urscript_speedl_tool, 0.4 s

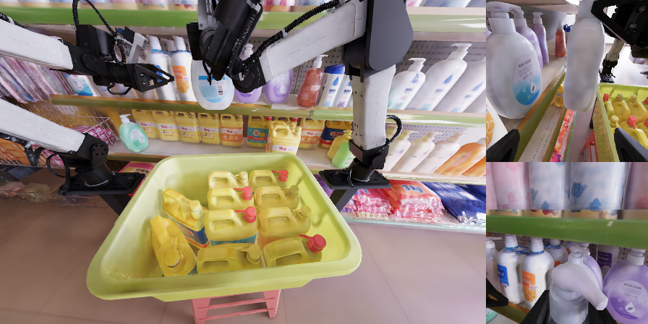R -100 -40 515, -27 -19 94, 96 -3 27, 36. L -252 66 530, 98 11 18, 18 -3 -98, 94. Camera 495, 1 61 79, 100 -2 0

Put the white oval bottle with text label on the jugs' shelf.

speedl(in_tool([0.000, 0.000, 0.000, 0.00, 0.00, 0.00]), a=5) # right
rq_move(255) # right
speedl(in_tool([-0.001, -0.001, -0.001, 0.01, 0.01, -0.01]), a=5) # left
rq_move(0) # left
